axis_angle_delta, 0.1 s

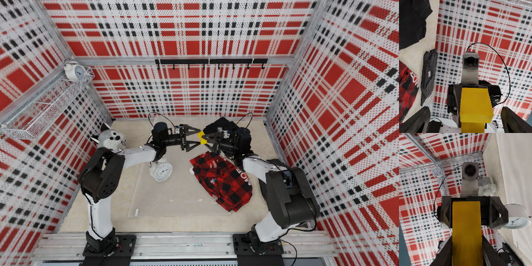R 391 -91 227, 37 93 -8, -19 -1 -98, 29. L 416 -62 213, 16 -99 -4, 21 -1 98, 77. Camera -48 -67 793, 65 0 -76, -1 -100 -1

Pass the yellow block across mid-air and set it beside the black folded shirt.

right position: -0.4 -3.0 0.3; rotation: -0.97 0.23 0.11 2.9; gripper: 0.0
left position: -0.5 3.0 0.1; rotation: 0.57 -0.64 -0.52 1.8; gripper: 9.3
